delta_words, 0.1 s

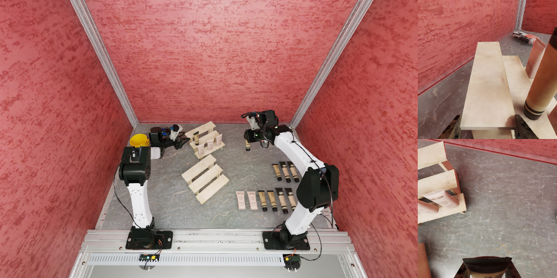R 217 688 579, -29 77 56, 94 11 33, 33. L -128 776 645, 82 20 54, 55 1 -83, 51. Camera 894, 1 78 63, 100 -1 0

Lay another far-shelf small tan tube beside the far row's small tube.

R right 34 down 26 near 25 tipnear 12 cw 2 tipright 3 close 10 L right 0 tipaway 0 close 8
